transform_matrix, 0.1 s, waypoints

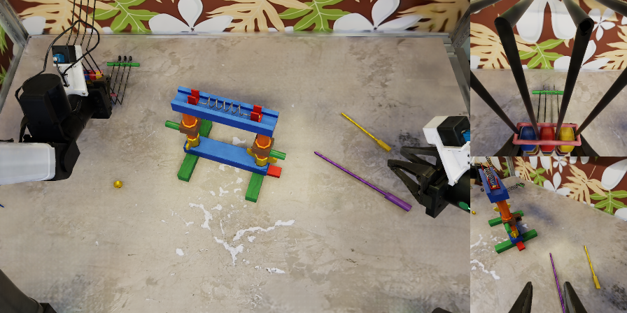R 277 -266 185, 69 60 -41, 65 -76 -1, 31. L 496 292 121, 94 -8 -32, -7 -100 6, 43. Camera -6 -5 720, 48 1 -88, 1 -100 -1
right matrix: 0.319 0.654 0.686 0.277 0.264 -0.756 0.599 -0.266 0.910 -0.010 -0.414 0.185; gripper: 0.031
left matrix: 0.325 -0.066 0.944 0.496 0.038 -0.996 -0.083 0.292 0.945 0.063 -0.321 0.121; gripper: 0.043

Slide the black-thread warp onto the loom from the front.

right matrix: 0.319 0.657 0.683 0.277 0.264 -0.754 0.602 -0.266 0.910 -0.012 -0.414 0.185
left matrix: 0.256 -0.027 0.966 0.480 0.129 -0.990 -0.062 0.272 0.958 0.140 -0.250 0.165; gripper: 0.000
